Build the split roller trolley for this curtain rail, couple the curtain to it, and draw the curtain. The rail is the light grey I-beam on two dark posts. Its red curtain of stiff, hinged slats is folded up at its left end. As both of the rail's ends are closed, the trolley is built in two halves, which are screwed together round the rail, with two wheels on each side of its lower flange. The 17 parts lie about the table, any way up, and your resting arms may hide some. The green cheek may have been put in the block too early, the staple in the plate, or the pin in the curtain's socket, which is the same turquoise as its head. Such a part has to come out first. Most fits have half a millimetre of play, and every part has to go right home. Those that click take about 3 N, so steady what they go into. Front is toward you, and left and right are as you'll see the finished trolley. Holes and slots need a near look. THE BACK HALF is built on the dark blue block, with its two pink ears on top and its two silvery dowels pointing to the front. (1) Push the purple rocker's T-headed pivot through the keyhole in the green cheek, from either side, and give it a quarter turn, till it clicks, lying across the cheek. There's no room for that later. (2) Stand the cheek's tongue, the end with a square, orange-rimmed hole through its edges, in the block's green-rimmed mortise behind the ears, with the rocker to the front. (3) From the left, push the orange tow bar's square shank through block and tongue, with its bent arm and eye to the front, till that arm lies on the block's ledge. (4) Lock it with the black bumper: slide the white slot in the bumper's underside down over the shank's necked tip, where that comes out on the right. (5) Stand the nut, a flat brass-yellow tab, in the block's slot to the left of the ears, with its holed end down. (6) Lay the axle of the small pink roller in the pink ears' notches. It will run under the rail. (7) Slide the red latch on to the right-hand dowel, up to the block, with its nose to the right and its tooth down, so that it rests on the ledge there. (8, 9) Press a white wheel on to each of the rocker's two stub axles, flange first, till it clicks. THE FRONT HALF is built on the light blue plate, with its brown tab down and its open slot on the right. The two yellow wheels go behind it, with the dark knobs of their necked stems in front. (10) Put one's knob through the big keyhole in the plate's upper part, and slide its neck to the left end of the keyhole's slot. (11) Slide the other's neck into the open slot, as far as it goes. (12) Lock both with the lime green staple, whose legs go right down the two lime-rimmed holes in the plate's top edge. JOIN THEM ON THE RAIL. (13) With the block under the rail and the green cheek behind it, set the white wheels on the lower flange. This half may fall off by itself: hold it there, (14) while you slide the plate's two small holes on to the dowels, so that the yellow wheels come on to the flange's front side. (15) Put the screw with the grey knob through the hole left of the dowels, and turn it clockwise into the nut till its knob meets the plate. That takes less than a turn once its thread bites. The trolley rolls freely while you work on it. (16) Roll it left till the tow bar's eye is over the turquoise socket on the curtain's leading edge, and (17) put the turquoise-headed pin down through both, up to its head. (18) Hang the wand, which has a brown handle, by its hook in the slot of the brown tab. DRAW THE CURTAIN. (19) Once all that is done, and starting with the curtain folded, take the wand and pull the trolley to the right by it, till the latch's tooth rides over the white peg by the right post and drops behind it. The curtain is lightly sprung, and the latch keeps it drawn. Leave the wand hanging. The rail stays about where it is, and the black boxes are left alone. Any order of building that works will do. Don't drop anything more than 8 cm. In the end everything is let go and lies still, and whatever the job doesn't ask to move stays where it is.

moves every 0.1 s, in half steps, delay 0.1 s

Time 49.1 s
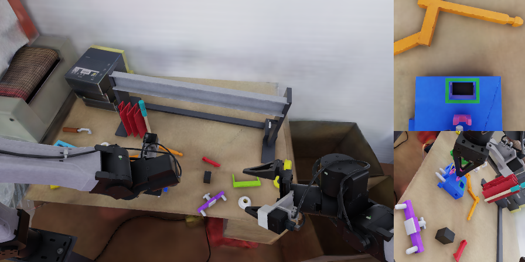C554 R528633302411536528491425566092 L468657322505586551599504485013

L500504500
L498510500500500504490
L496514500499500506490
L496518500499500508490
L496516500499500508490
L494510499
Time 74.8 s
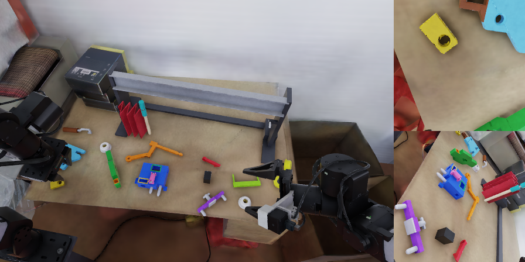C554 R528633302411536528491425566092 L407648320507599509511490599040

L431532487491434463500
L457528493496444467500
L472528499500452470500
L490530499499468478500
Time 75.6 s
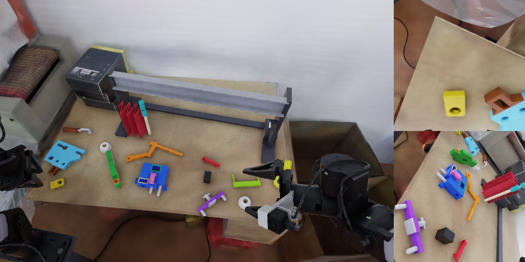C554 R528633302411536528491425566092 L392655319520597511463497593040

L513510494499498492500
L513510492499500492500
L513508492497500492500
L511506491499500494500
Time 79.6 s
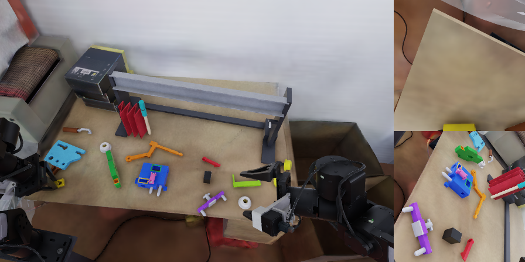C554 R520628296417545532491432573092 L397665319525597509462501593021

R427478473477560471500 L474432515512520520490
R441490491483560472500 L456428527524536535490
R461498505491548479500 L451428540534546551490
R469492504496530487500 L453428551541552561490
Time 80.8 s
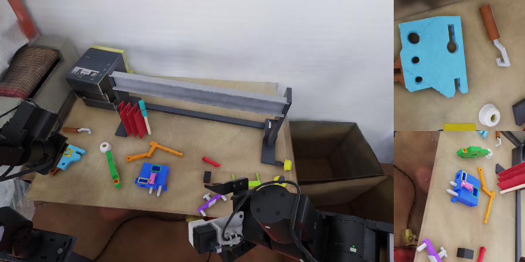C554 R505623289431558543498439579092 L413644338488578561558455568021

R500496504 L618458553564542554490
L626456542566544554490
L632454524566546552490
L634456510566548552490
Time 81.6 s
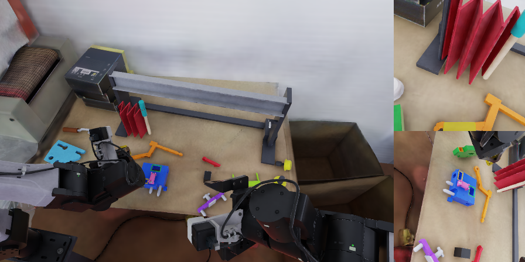C554 R505623289431558544499438579092 L453647334504541591599485502021

L552494434542530531490
L530498435530514518490
L516492454520504504490
L516486468514500498490
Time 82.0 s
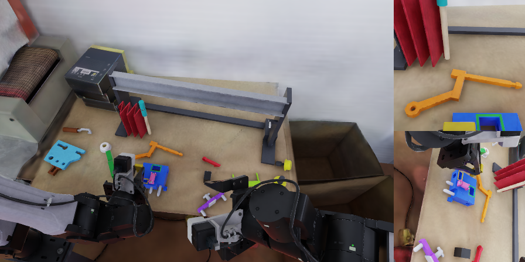C554 R505623289431558544499438579092 L461651322516531594598502482021

L512476487511496493490
L509474495511494493490
L504476500511494495490
L502478502511494495490
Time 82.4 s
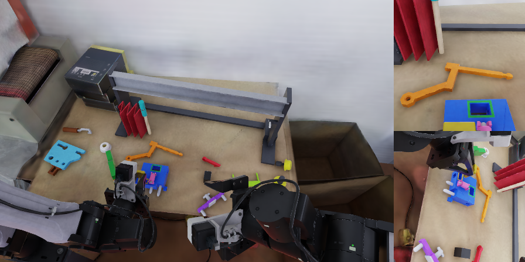C554 R505623289431558544499438579092 L462651320516531594598501482021

L504478502511496495490
L504478502510496497490
L506480501508496497490
L504486500506498499490
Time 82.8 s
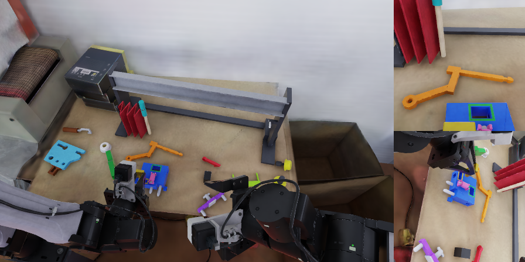C554 R505623289431558544499438579092 L462649321516527595599500484021

L500494500
hold
hold
hold
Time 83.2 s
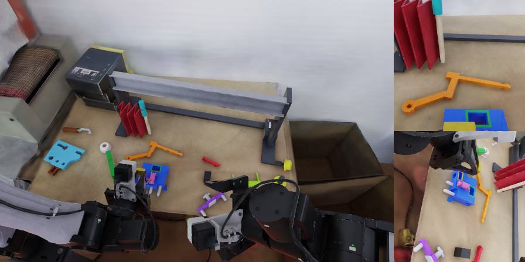C554 R505623289431558544499438579092 L463648321515526595599500484021

L498504500
L498504500
L498504500
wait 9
L502512498500500496490
L504522497
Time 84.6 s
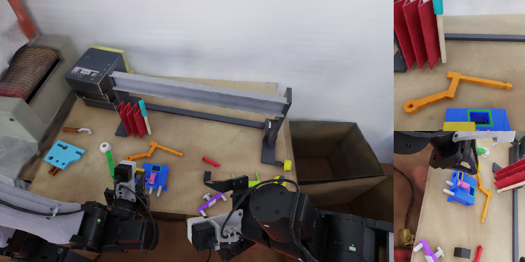C554 R505623289431558544499438579092 L462648321515526596599501484021

L502528496
L502524498500500496490
L500516498501500494490
L500512498
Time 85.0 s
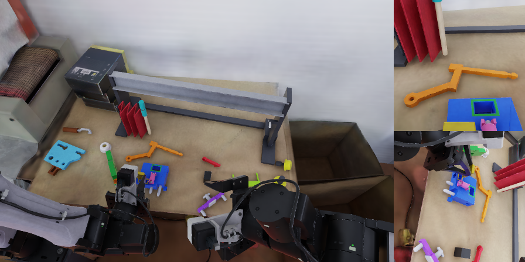C554 R505623289431558544499438579092 L461653320515526595599505484021

L504506499501500494490
L504502499499500494490
L504498500499500494490
L504498500501500494490
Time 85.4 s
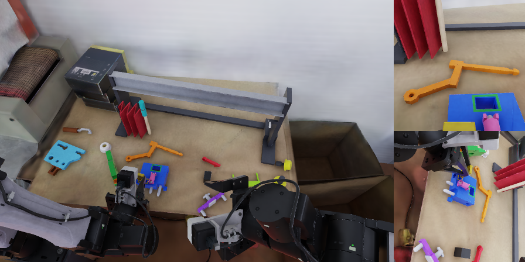C554 R505623289431558544499438579092 L461654320515526595598505483021

L504498500501500494490
L506498501499500494490
L504498500
hold
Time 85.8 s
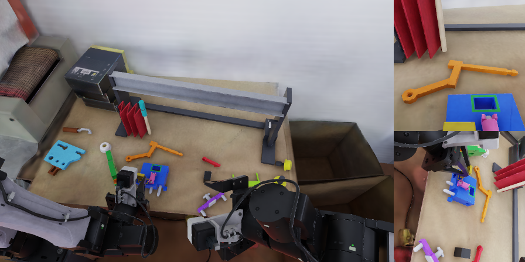C554 R505623289431558544499438579092 L461654320515526595599503483021

hold
hold
hold
L502498500500498498490
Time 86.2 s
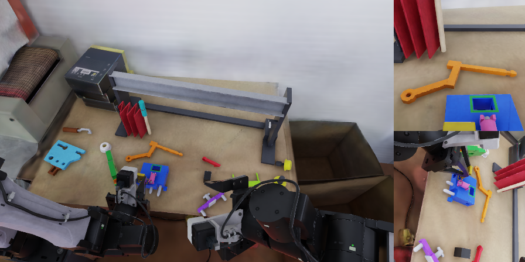C554 R505623289431558544499438579092 L461654320516526595599502483021

L504498500499498496490
L504498500
L506496501
L506496501
L506496501
L506496501
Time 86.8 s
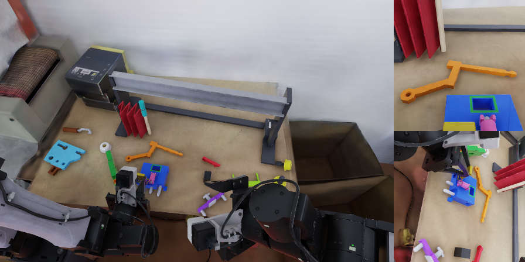C554 R505623289431558544499438579092 L462654320516526595599500484021

L506498501
hold
hold
hold
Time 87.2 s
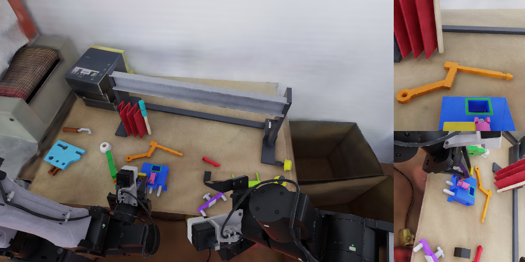C554 R505623289431558544499438579092 L463653320516526595599499484021

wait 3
L498502500
L496504501500500504490
L496504501
L496504501
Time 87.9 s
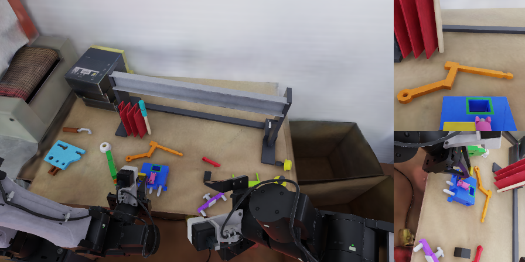C554 R505623289431558544499438579092 L462654320516526595599500484021

L496502500
L496502500
hold
hold
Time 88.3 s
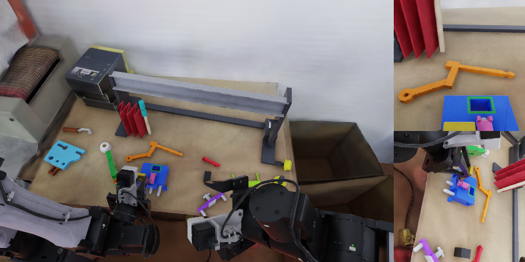C554 R505623289431558544499438579092 L462654320515526595599501484021

hold
L498506502500500502490
L498510502500500504490
L496516501501500508490
L496520501501500508490
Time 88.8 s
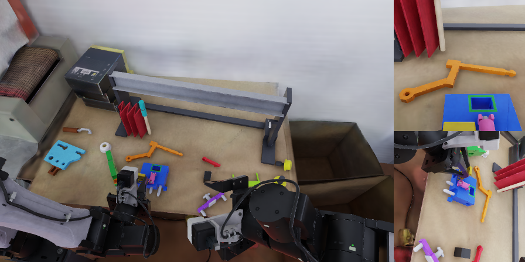C554 R505623289431558544499438579092 L462655320515527595599503484021

L498514502501500506490
L500506500
L502498500
L502494500
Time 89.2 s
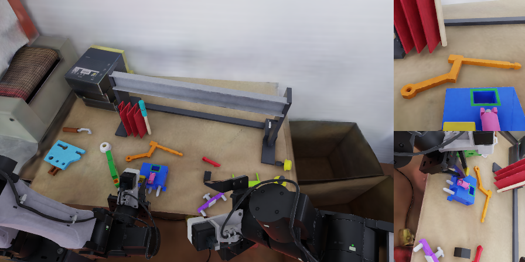C554 R505623289431558544499438579092 L462657320514527595599505484021

L502494500
L502496500
L502496500
L502496500
L502496500
L502496500
L502496500
L502496500
L502496500
L500496500
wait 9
L504502500499500492490
L508506501500500486490
L504514500500500486490
L498522502499500490490
L492524501
L492524501
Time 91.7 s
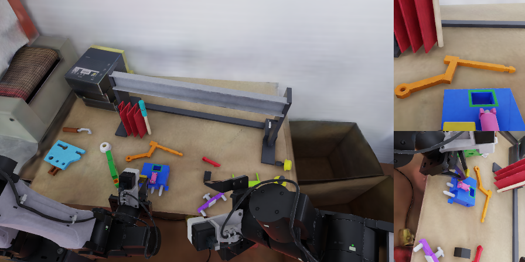C554 R505623289431558544499438579092 L462657320516526595599500484021

L492522501
L492522501
L490522501
L490522501
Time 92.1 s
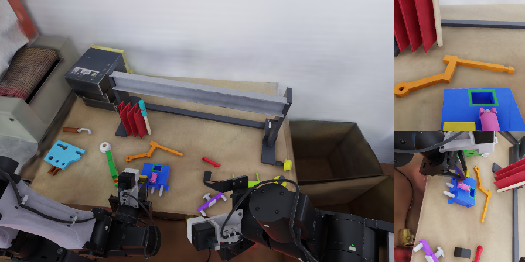C554 R505623289431558544499438579092 L463657320516526595599499484021

L492518501
L494510501
L496504501
L496502501
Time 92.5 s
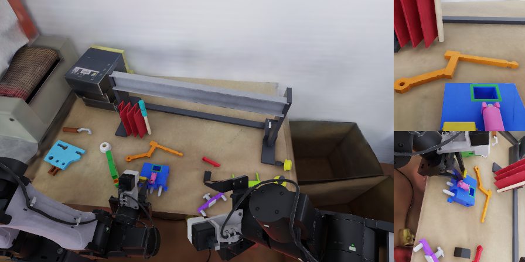C554 R505623289431558544499438579092 L462659320516526595599499484021

hold
hold
hold
hold
L498502500500500502514
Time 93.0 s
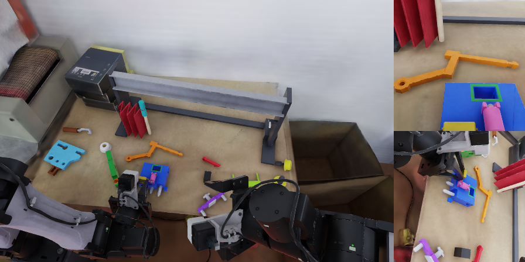C554 R505623289431558544499438579092 L462659320516526595599499484022

L498502500500500502505
hold
hold
hold
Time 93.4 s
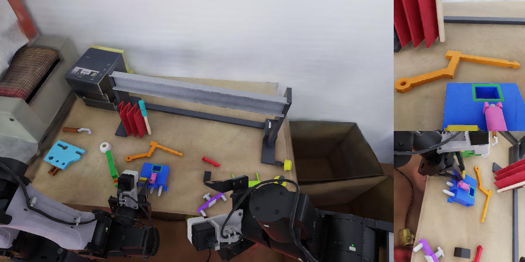C554 R505623289431558544499438579092 L462659320516526595599500484027

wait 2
L493500491500498500500
L484498484500496498500
L484496470499498506500
L485494458499502512500
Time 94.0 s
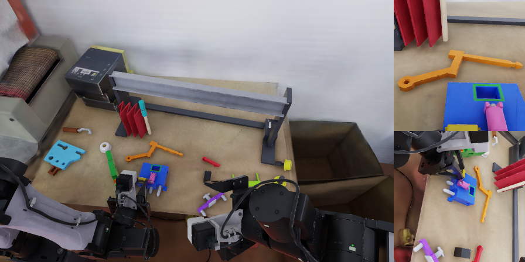C554 R505623289431558544499438579092 L460659319514526595599499485027

L492484447485518520500
L495476443473530525500
R492492513494522515500 L481438455458546527500
R487484525488542531500 L466406468452560532500
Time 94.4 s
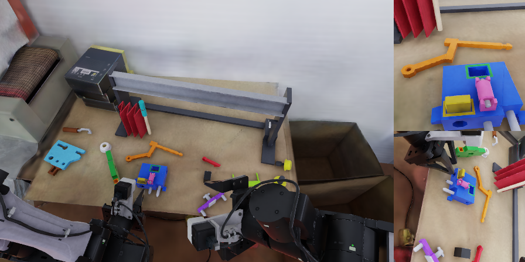C554 R505623290432557545502439579092 L459653311526540588595503470026

R455498535480560546460 L454384482450572532500
R426510541475572555460 L451382490449578536500
R398536546473574557473 L444390493451584540500
R383540550473576557493 L449388486447592536500
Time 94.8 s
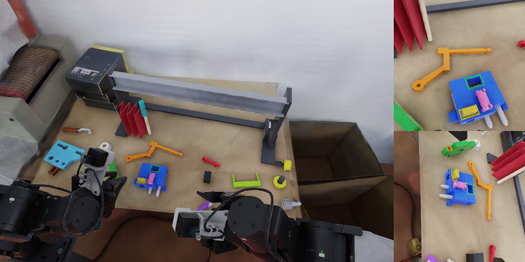C554 R497633292438557554526450582049 L450633315541559570587499451026

R370526556477574560500 L456380478442598525500
R364514560480572562500 L460380465438604514500
R368520560481570558500 L478400449443602505500
R376536557482568550500 L493422443446598499500
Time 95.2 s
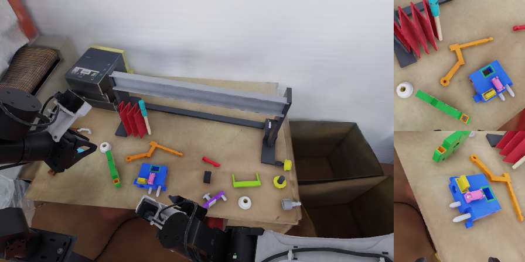C554 R473647299449554566561469573046 L437611324547580536570491429026

R380546558480570548500 L502444454461576493500
R388556557478572544500 L503446472479550487500
R411550551479564540500 L507454473494534483500
R434544546482556534500 L513456473500524482500
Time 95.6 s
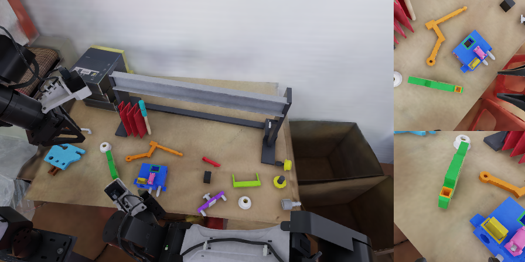C554 R453655307456552574582489556046 L435609324549586515557481420026

R461530538489540523500 L517468474502518484500
R472518535496526514500 L519470480502514484500
R493512525500518504500 L518468486504510484500
R504508517502512500500 L518468486504510484500
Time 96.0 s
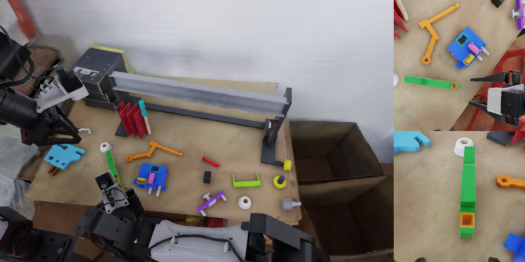C554 R445659311460552576588501547046 L436608322552585512552480417026

R510506513502512498500 L515472490504508486500
R511504511504510499500 L511480491501506490500
R510504513504510499500 L507486493501502492500
R510504513504510500500 L503492494
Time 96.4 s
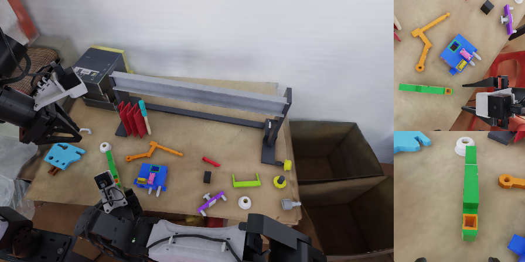C554 R445659311461552576589500546046 L438605321556582510549478415026

R509504511502510500500 L500496498
R505504509502508500500
R503502506
hold
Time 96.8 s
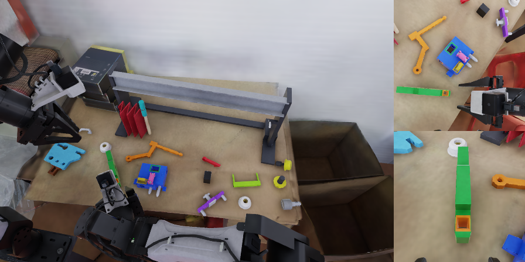C554 R446659312464551578591500542046 L438604321557582511548478415026

hold
hold
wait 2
R490508519
R481518538500498498500
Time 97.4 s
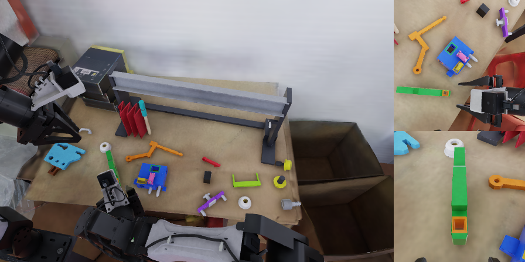C554 R445659314464550579591501541046 L438604321557582511548478415026

R480522546
R487530543499496494500
R489526525499494494500
R482518512499492496500
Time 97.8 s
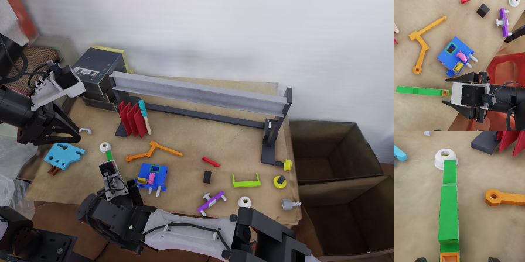C554 R445662322467549581593501537046 L438604321557582511548477415026

R482510498498490498500
R485506492498490498500
R489506491499490496500
R489506491499490496500
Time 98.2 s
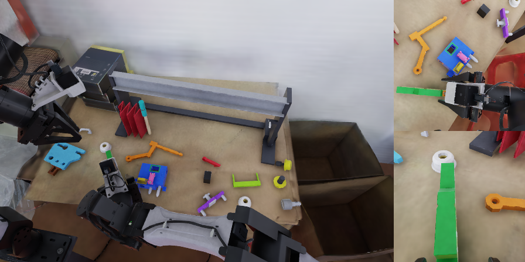C554 R444663323467549581593501537046 L438605321557581511548478415026

R489506491499490496500
R489506491497490496500
R489506491496490498500
R491506493498492498500
R495506495
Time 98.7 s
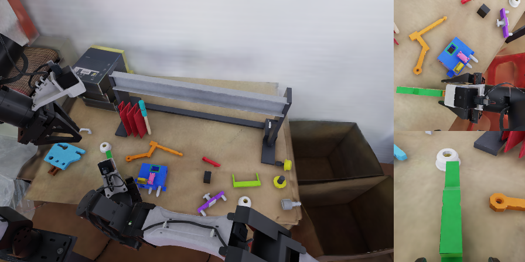C554 R443663322465550580592500540046 L438605321557581511548478415026

R496504498
hold
hold
R500500500500502502460
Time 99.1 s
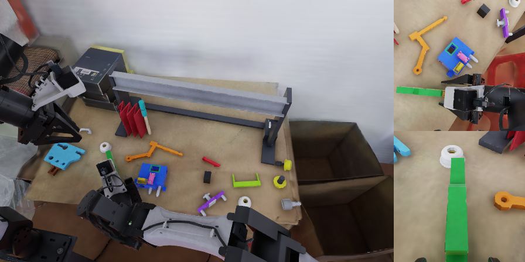C554 R443664322465550579591499542036 L438605321557581511548478415026

R500498500500502502460
R500498500500502502474
R500498502500502502487
R500498502500502502487
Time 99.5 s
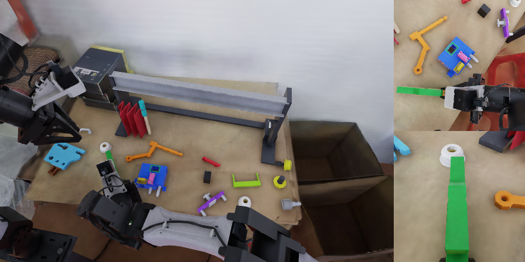C554 R443664322465550579591499542014 L438605321557582511549478415026

R500498500500502502487
hold
hold
hold
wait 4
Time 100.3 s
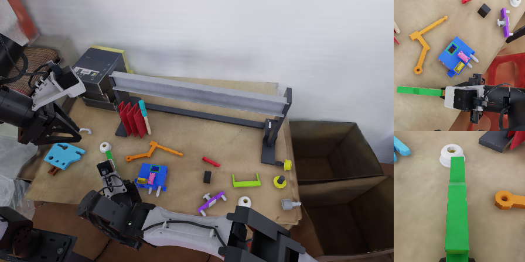C554 R443664322465550579591500541014 L438605321557582511549478415026

hold
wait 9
R502492500500500498490
R504486499499500496490
R504470499
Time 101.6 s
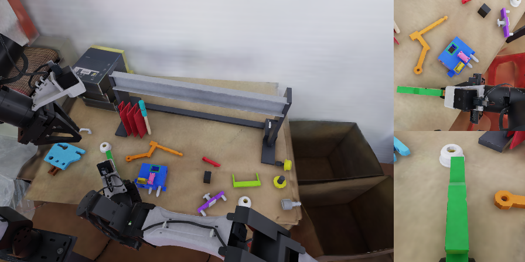C554 R443664322465551579591499541014 L438605321557582511549478415026

R502454498
R499420496503496506490
R495386493508492515490
R525366475519470523490
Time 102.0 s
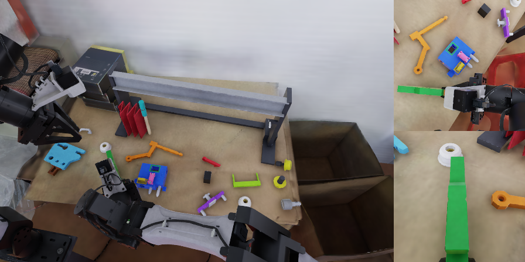C554 R444663321467553578591497541014 L438605321557582511549478415026

R554342458530450532490
R573320447542432548490
R561296449552424567490
R560296453557422578490
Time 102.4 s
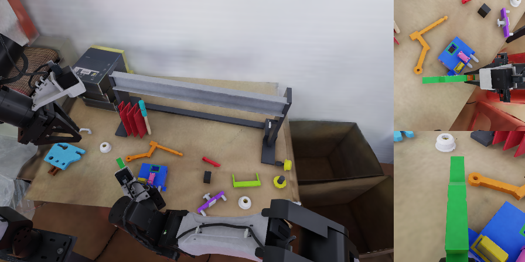C554 R463654313444543571577497563014 L438605321557582511549478415026

R569304448561420580490
R556326453555428573490
R540340457550436567490
R514358469540454551490
